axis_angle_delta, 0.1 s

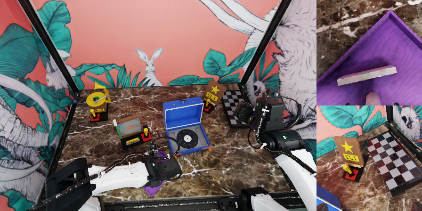R 308 -330 289, 83 -27 -48, -42 -88 -23, 77. L 172 64 49, 48 0 -88, 0 -100 0, 41. Camera -86 54 827, 63 -3 -78, -6 -100 -1

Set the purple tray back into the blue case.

right position: 0.0 0.0 0.0; rotation: 0.47 -0.25 0.85 0.1; gripper: 7.8
left position: -0.2 -0.2 -0.4; rotation: -0.35 0.65 -0.68 0.7; gripper: 4.2
